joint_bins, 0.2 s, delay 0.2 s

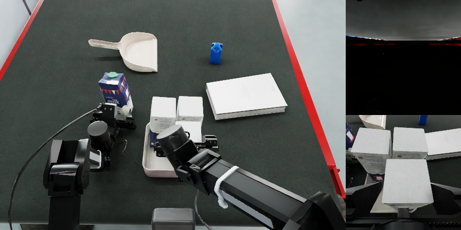R joints 40 104 72 -13 31 -152, 424 -12 173, 78 -1 -63, -1 -100 -1, 83. L joints 2 156 87 62 11 2, 642 233 29, 98 -17 -12, 17 99 0, 80. Camera -2 -1 853, 60 3 -80, 2 -100 -3

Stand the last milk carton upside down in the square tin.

128 128 128 127 128 128 254 128 128 128 128 128 128 178
